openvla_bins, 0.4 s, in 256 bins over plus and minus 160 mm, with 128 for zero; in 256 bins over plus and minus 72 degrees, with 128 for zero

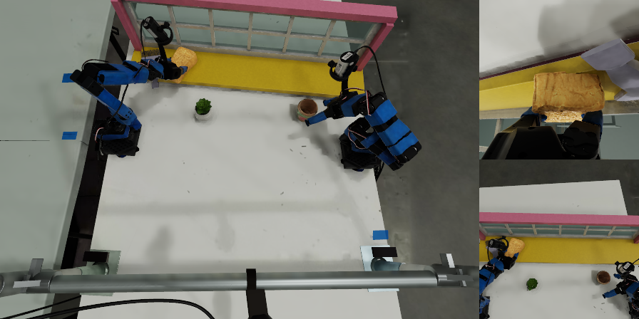R 231 -147 683, -37 -17 91, 80 -56 22, 91. L -185 -285 751, 41 -38 83, -84 -51 18, 45. Camera 668, 2 -33 -94

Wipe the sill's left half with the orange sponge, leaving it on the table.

128 128 128 128 128 128 205 152 127 127 129 130 132 79
